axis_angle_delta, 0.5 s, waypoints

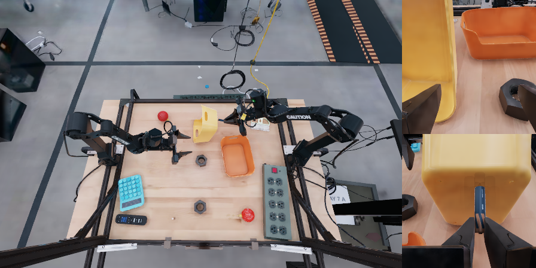R 170 -112 135, -3 89 -45, 100 2 -1, 9. L 60 71 93, 13 -93 -35, -99 -12 -5, 69. Camera -254 1 924, 41 1 -91, 1 -100 -1

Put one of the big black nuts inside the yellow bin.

right gripper: 0.0
left position: -5.4 0.7 -3.6; rotation: 0.81 0.19 -0.56 14.7; gripper: 7.2
